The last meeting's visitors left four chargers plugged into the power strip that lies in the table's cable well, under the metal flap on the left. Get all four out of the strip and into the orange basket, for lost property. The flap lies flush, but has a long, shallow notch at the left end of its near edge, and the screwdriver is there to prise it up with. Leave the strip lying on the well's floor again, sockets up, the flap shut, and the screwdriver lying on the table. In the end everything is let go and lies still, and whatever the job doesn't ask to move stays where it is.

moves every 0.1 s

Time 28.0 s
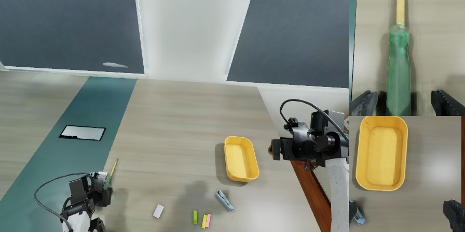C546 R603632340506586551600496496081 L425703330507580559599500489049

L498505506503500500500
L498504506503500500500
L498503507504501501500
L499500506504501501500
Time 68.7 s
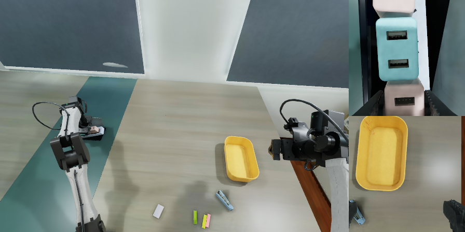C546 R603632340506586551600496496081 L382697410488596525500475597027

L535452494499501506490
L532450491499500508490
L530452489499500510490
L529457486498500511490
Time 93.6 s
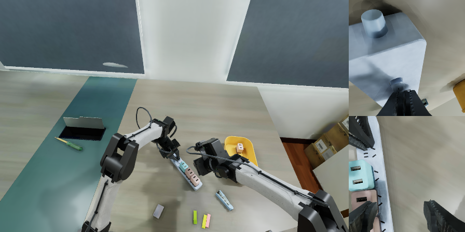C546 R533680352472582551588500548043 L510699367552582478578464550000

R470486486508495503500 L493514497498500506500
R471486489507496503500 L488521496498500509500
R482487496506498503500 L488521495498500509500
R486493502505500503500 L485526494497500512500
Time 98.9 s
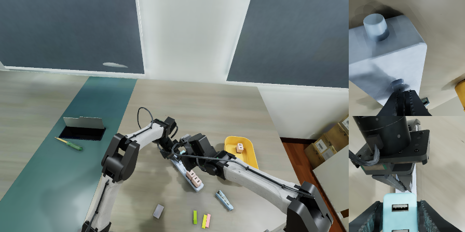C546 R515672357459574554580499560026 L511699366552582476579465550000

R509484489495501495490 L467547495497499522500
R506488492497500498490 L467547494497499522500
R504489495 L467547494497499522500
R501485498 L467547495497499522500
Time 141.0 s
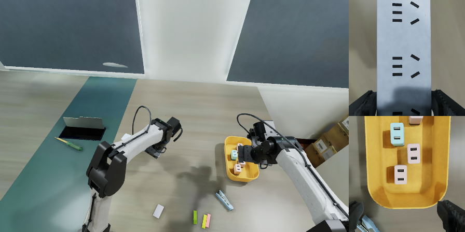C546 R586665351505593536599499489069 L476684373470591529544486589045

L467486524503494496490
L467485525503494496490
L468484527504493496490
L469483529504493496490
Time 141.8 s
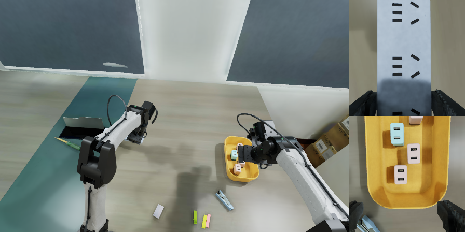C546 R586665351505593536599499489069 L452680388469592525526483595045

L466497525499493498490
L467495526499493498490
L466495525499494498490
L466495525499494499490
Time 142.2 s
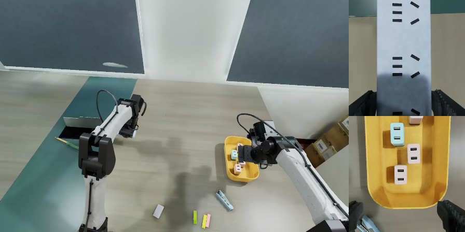C546 R586665351505593536599499489069 L440680396469593521516483597045

L465497523499494499490
L465498521499494498490
L464499519500494497490
L462499517501495496490
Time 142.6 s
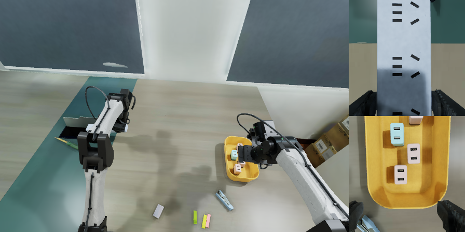C546 R586665351505593536599499489069 L428680403469593518507483598045

L461500515502497495490
L461500514504498494490
L462501515506499494490
L462501517508500493490
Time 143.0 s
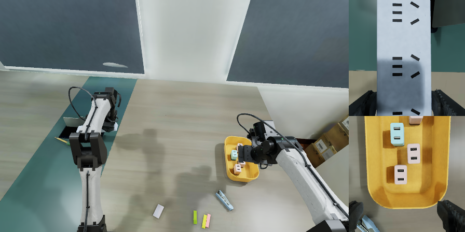C546 R586665351505593536599499489069 L414680404473595517501482598045

L463502521510501493490
L464503522511501493490
L476503520509502495490
L480503519508502495490
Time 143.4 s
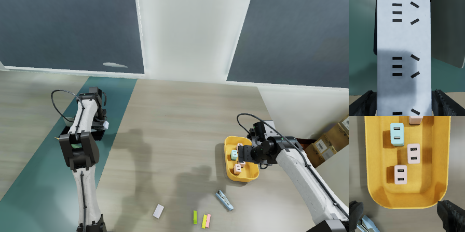C546 R586665351505593536599499489069 L402682407479595522497477597045

L483502519508503495490
L483500520508502495490
L485496519509502497490
L485493518509501498490
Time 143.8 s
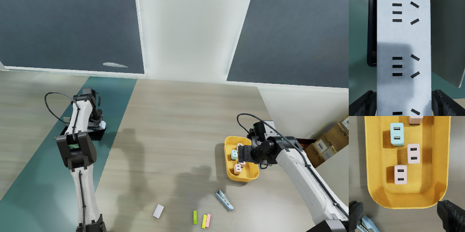C546 R586665351505593536599499489069 L397684408483596524496475597045

L488494515508502498490
L490494516508502498490
L489495516507501499490
L489494517507501499490
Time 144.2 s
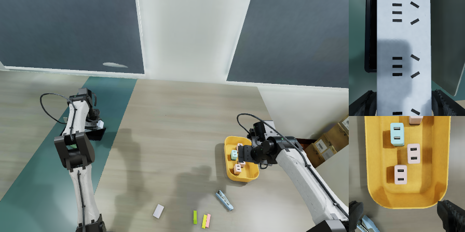C546 R586665351505593536599499489069 L394684410485595526496473596045

L489494516507501499490
L490495513506501499490
L493496510505501499490
L495495510505501499490
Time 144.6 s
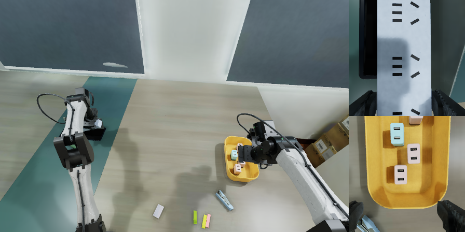C546 R586665351505593536599499489069 L391684411486595528495471596045

L498495510505501500490
L499495511505501500490
L498495511505501500490
L498495511505501500490
L498495510505501500490
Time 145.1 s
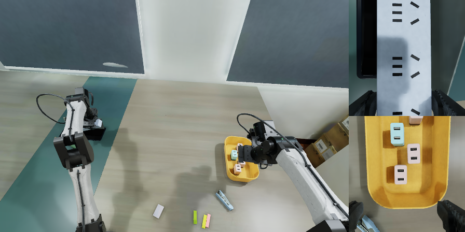C546 R586665351505593536599499489069 L392684412487595529495470595045

L498496508504501501490
L498497505
L498498503
L499499501
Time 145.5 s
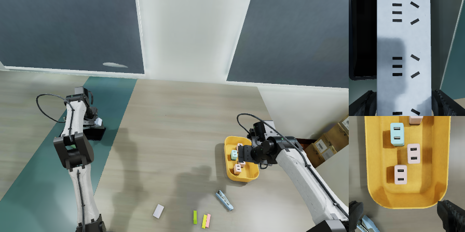C546 R586665351505593536599499489069 L391683413487594532496467594045

hold
hold
hold
hold
L498510498498500500490
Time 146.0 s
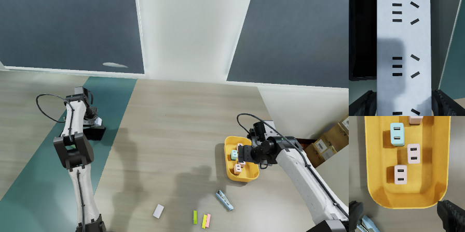C546 R586665351505593536599499489069 L391683414487594533496466594045

L495521498496501500490
L493529499495501500490
L491535499494502500490
L489540499493502500490
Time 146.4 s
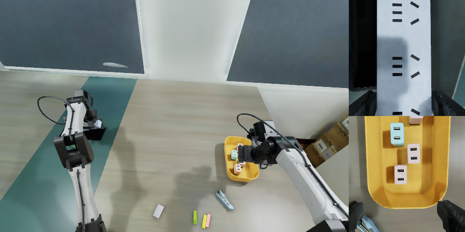C546 R586665351505593536599499489069 L389690414487595530497470595045

L489540499494502500490
L487537500495501501490
L486533501497501501490
L490531501496502502490
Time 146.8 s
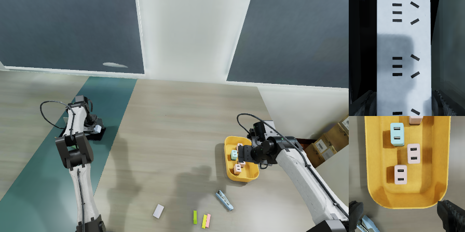C546 R586665351505593536599499489069 L385700413488596526498474596045

L494532500495502503490
L498531499493502504490
L500526499493502506490
L500517499495502506490
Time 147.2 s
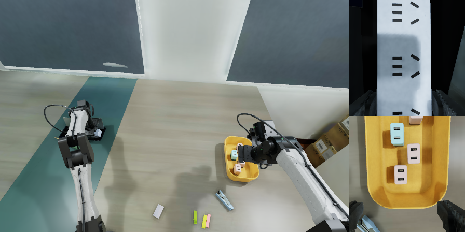C546 R586665351505593536599499489069 L383709413486597521500479598045

L500512499496501507490
L503512499496501506490
L504515497494501507490
L505514497494501506490
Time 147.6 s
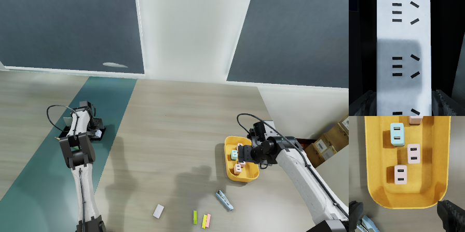C546 R586665351505593536599499489069 L383710413482596520502480598045

L504515497494501506490
L503517496494501506490
L503517496494501506490
L503515496494501506490
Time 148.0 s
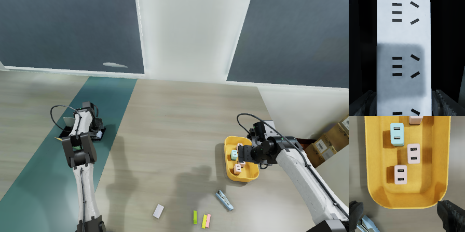C546 R586665351505593536599499489069 L383712413478596518504482598045

L503514495494501505490
L503513495494501504490
L503510495495500503490
L502509495496500502490
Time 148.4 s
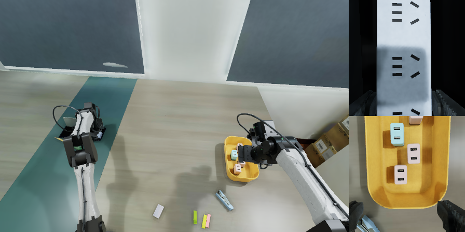C546 R586665351505593536599499489069 L383714413476596517505484599045

L503508496496500501490
L503508496496500501490
L503507496497500501490
L503506496
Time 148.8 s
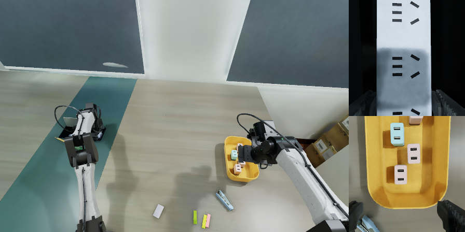C546 R586665351505593536599499489069 L383715413474595515506485599045

L503504497
L503504496
L502504496
L502503497
L502502497
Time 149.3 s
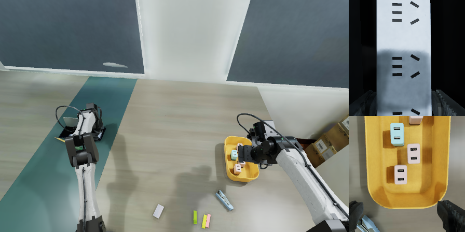C546 R586665351505593536599499489069 L383715413473595515506486599045

L503501498
L503501498
L503500498
L503500498
L503500499499500498514
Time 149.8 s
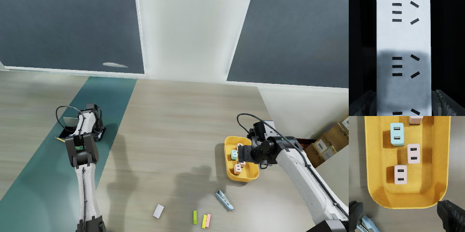C546 R586665351505593536599499489069 L383716413473595515506486599045

L503500499499500498505
L503500499
L502500498
L501500498
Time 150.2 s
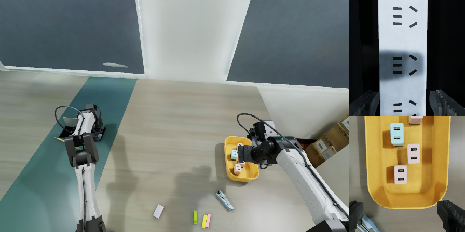C546 R586665351505593536599499489069 L384715413475596515506486599046

L500500498
L500501498
L498484499501500502500
L496467499502500503500
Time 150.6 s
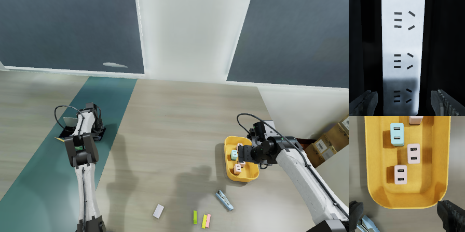C546 R586665351505593536599499489069 L384715413476596515505486599048

L497457498508500507500
L497449496513499510500
L496444497519499514496
L493444499521499516500
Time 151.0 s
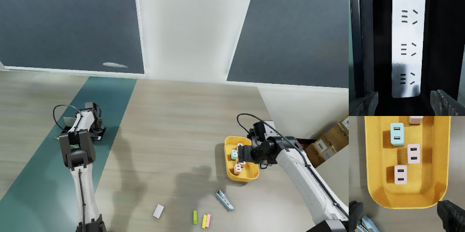C546 R586665351505593536599499489069 L387706409472594521505480598046

L489458507518499514500
L487468513514499512500
L487474514511499509500
L489476513510499508500
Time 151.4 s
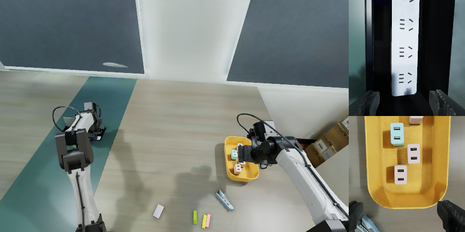C546 R586665351505593536599499489069 L386703408467591526506474596045

L490477511509499507500
L491476511509499507500
L492476511508500506500
L494478510507500505500
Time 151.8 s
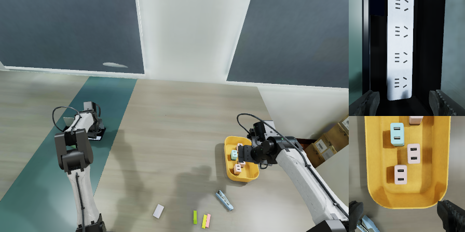C546 R586665351505593536599499489069 L384700409463588530506470595045

L496485507505500503500
L499494504
hold
L502504499
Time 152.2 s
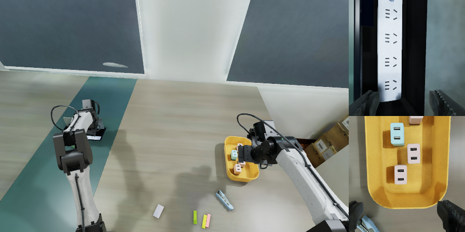C546 R586665351505593536599499489069 L383697411461586533506466594045

L502504499
L501504499
L501503499
L501503499
L501503499
L501504499
L501503499
L501503499
L501503499
L501503500
L501503500
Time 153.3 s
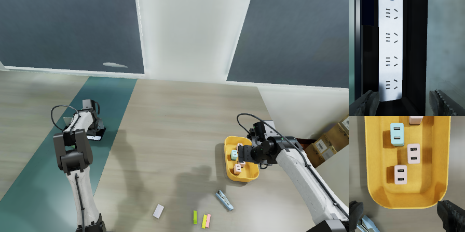C546 R586665351505593536599499489069 L384697411461586533507467594045

L500502500
L500502500
L504483504505499503478
L507464508510497507478
L511453514513496509474
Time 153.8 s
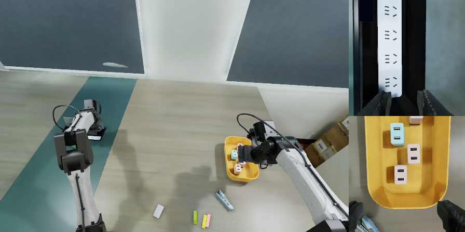C546 R586665351505593536599499489069 L386696411460585534508467594020

L512443519517494510485
L508448526517494509490
L504456530515493507500
L499467535512493505495
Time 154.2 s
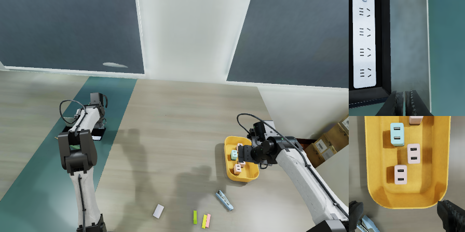C546 R586665351505593536599499489069 L391682420454577544510455589001

L497483536508494503500
L498509530501495501500
L500526523496496500500
L499533509496496500500
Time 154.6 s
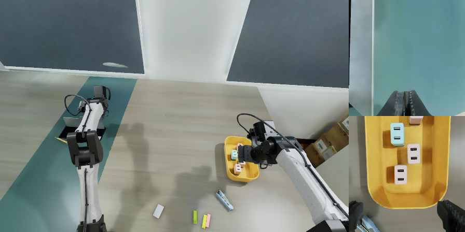C546 R586665351505593536599499489069 L392682432452573548509450586000

L499533498497496500500
L496522482498496500500
L494506476502497501500
L492492468502498500500
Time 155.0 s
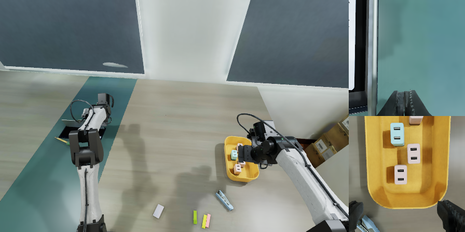C546 R586665351505593536599499489069 L394693425452577542508457590000

L491487467501499498500
L488487472501500497500
L487491473499501495500
L488499473496502493500
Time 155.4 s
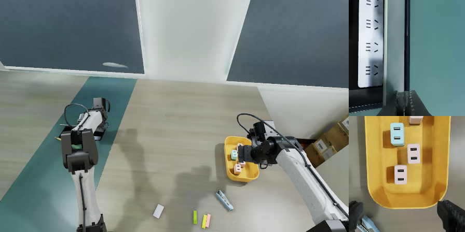C546 R586665351505593536599499489069 L392693416456581539507460591000

L490505474494503492500
L492510475493504492500
L494512475493504493500
L495514477494503495500
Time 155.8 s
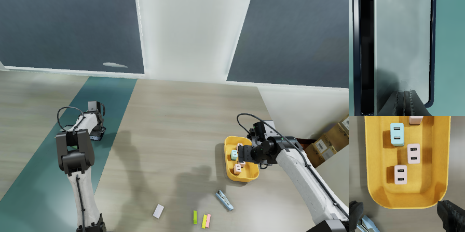C546 R586665351505593536599499489069 L390699409463586534508466594000

L496513480497501497500
L496509487
L496505493
L494499501505500500500
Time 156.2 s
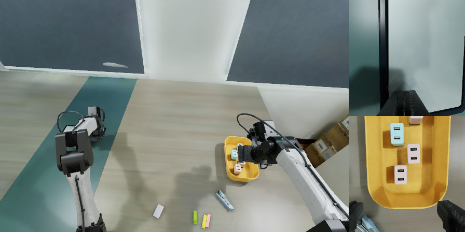C546 R586665351505593536599499489069 L391705405465588531508470595000

L494502502504500500500
L494506501503499500500
L495509500
L497514495499499498500
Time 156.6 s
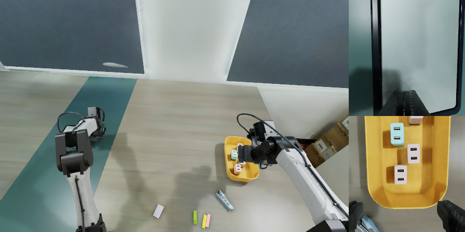C546 R586665351505593536599499489069 L390705406464587534509467594000

L499519490496499497500
L501523486494500496500
L503527483492500495500
L504532479491500494500
L506536476489500493500
L507539473488500492500
L507542472487500492500
L508544470486500492500
L508544470486500492500
L509546469485500491500
L510549467484500491500
L511551465483500490500
L512553464482500490500
L512553464482501490500
L511552464483500490500
L512552464482500490500
L512553464482500490500
L512552464483500490500
L512552464482501490500
L512552464482500490500
L512552464482500490500
L509534473487500492500
L506515482491500495500
L503497490495500497514
L501478498499500499507
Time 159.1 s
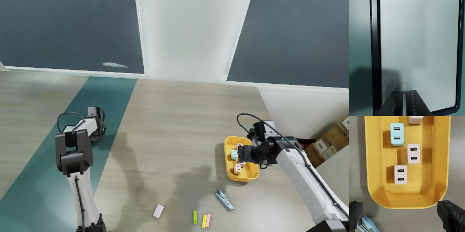C546 R586665351505593536599499489069 L391704406465588533509468594006

L501468497500500499519
L500459497501499500513
L499452497503499501529
L499446497504499501520
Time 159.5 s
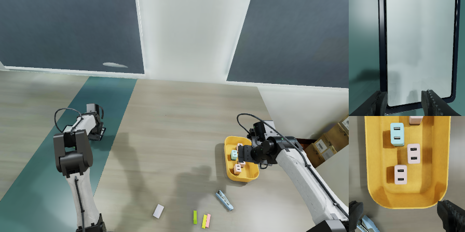C546 R586665351505593536599499489069 L391698404466589530508471595036

L499446496504499501529
L499448496503499501519
L499462496502499500510
L499474496
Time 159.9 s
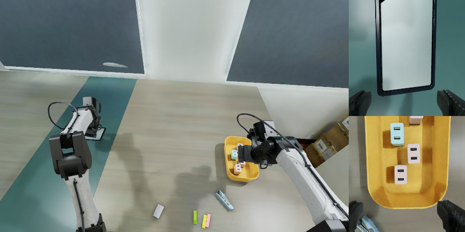C546 R586665351505593536599499489069 L391688404466589532509469595059

L499483496
L499485497
L498484500504499501500
L498483501504499501500
